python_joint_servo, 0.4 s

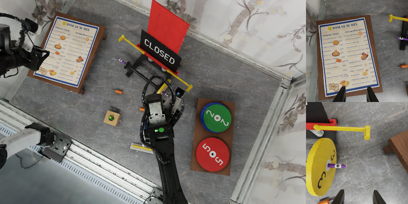R joints 38 95 73 -38 25 38, 359 -112 151, 59 -7 -80, -12 -99 0, 39. L joints 17 73 84 -67 10 12, 299 371 292, 57 1 -82, 2 -100 0, 29. Camera 203 -118 1022, 16 9 -98, 46 -89 -1
right.servo_j([0.663, 1.656, 1.267, -0.657, 0.442, 0.671])
right.gripper.move(0.039)
left.servo_j([0.289, 1.271, 1.468, -1.165, 0.180, 0.205])
left.gripper.move(0.029)

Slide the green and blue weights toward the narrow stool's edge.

right.servo_j([0.475, 1.533, 1.156, -0.535, 0.234, 0.385])
right.gripper.move(0.050)
left.gripper.move(0.030)
